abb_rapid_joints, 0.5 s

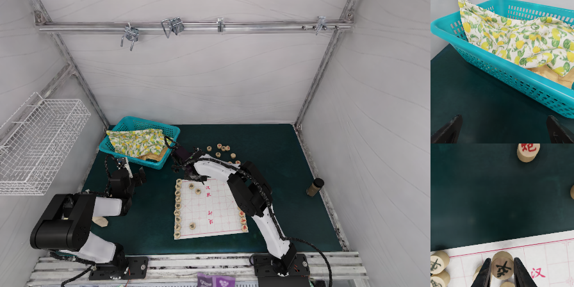R joints 47 126 99 -47 16 49, 365 23 46, 37 -1 -93, -8 -100 -3, 24. L joints -1 89 21 43 -13 -7, 376 330 79, 88 21 -42, 24 -97 1, 93. Camera -127 -52 872, 64 -1 -77, -2 -100 0
T_ROB_R: MoveAbsJ [46.6,126.5,98.6,-46.7,16.1,49.5], vmax, fine, tool0;
T_ROB_R: g_MoveTo 24.5;
T_ROB_L: MoveAbsJ [-1.3,88.6,20.6,42.7,-13.3,-6.7], vmax, fine, tool0;
T_ROB_L: g_MoveTo 93.4;

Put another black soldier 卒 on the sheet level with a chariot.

T_ROB_R: MoveAbsJ [46.9,126.5,99.0,-46.1,16.8,49.9], vmax, fine, tool0;
T_ROB_R: g_MoveTo 20.0;
